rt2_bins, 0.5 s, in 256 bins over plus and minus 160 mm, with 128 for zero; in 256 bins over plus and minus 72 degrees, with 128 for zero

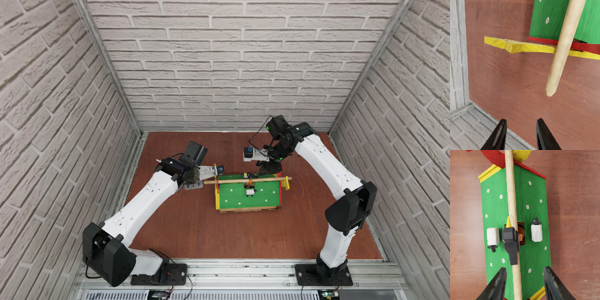R 332 -75 233, 4 43 -90, 100 -1 4, 42. L 311 176 216, 51 -4 -86, -85 -17 -50, 30. Camera -118 65 903, 63 0 -78, 0 -100 0

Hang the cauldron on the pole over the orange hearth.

0 109 27 151 127 129 71 137 88 209 126 99 147 192 172
